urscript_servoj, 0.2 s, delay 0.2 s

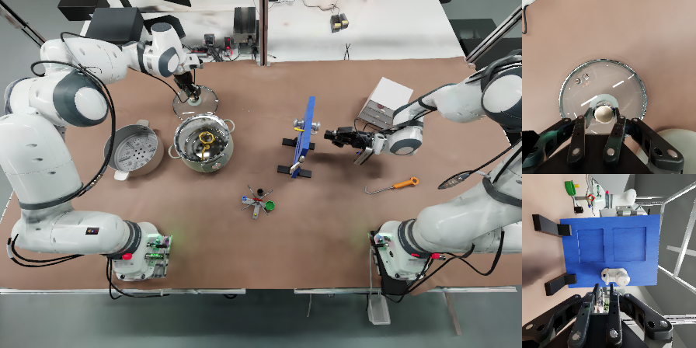R joints -7 28 6 -144 100 93 98, 422 -264 144, 20 98 0, 1 0 100, 22. L joints -3 44 -13 -86 11 130 9, 692 374 73, -1 -2 -100, -48 -88 2, 48. Camera -51 22 935, 35 1 -94, 0 -100 -1
servoj([-0.1277, 0.4935, 0.0989, -2.5105, 1.7489, 1.6301, 1.7045]) # right
rq_move(189) # right
servoj([-0.0455, 0.7639, -0.2307, -1.5088, 0.1913, 2.2637, 0.1647]) # left
rq_move(114) # left

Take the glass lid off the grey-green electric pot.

rq_move(191) # right
servoj([-0.0615, 0.7909, -0.2172, -1.4907, 0.2147, 2.2771, 0.1630]) # left
rq_move(232) # left
